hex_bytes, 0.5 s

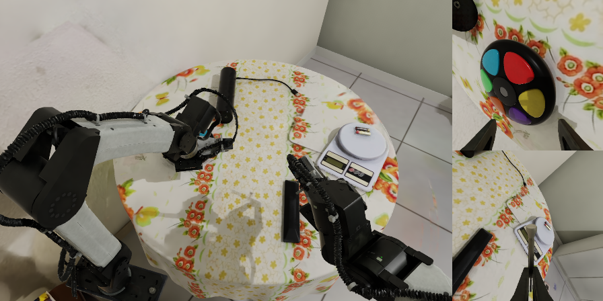R 209 523 329, 19 40 90, 73 -67 15, 5. L -101 641 507, -6 84 54, 11 54 -83, 68. Camera 712, 0 78 62, 100 0 0

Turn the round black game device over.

8028067FB800800800FFF7FE88D9048087E780D43C
